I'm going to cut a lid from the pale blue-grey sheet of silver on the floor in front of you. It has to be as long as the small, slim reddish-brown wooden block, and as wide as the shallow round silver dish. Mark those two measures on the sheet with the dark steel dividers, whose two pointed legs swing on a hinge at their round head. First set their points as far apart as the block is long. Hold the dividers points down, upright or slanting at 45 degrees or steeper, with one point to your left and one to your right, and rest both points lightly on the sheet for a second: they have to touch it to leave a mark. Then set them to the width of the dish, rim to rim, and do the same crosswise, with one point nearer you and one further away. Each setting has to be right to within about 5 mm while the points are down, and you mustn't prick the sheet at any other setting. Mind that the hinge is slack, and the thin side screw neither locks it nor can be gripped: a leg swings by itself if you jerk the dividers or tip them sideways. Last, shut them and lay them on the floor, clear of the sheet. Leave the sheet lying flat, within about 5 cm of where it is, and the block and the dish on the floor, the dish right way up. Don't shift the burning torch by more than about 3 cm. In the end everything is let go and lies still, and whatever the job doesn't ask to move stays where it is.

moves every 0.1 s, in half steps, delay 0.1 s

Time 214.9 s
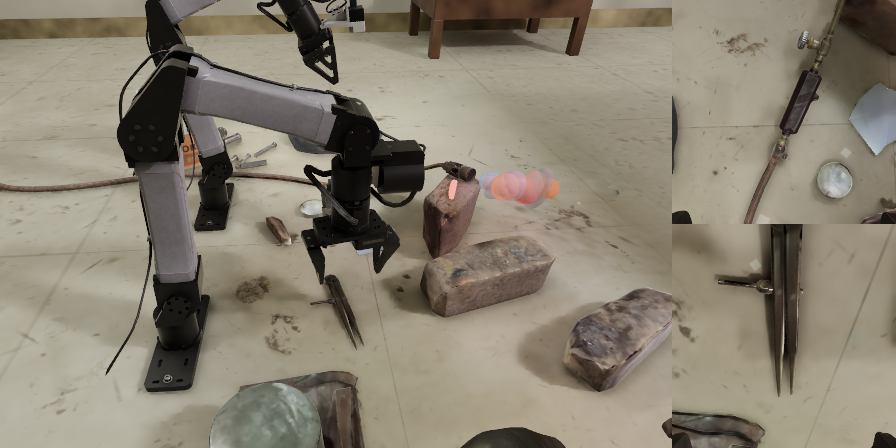C534 R503625398500600499596501529092 L498577508548587504505502400092

done
